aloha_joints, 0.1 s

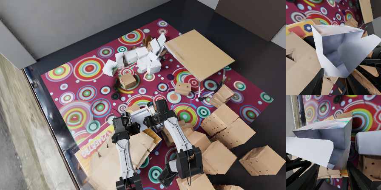R joints -31 82 61 -50 -25 -4, 299 -243 332, 48 21 -85, -30 -88 -38, 66. L joints -31 106 82 -39 33 -7, 332 -160 331, 5 -66 -75, -55 -65 53, 49. Camera 85 36 1260, 35 -37 -86, -72 -69 0
[-0.542, 1.854, 1.440, -0.678, 0.574, -0.121, 0.53, -0.549, 1.424, 1.069, -0.877, -0.434, -0.064, 0.71]

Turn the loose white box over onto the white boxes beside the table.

[-0.610, 1.988, 1.693, -0.823, 0.567, -0.266, 0.52, -0.639, 1.604, 1.316, -1.110, -0.501, -0.271, 0.70]
